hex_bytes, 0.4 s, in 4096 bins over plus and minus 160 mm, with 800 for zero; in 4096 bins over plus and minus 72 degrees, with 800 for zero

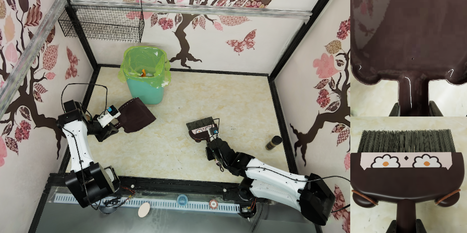R 189 901 375, -23 67 71, 95 0 31, 21. L -259 799 402, 49 79 37, 61 -1 -79, 29. Camera 983, 2 86 51, 100 -2 0

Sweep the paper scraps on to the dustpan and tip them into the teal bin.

800800800800800800FFF55E855ACD74F79283AFFF
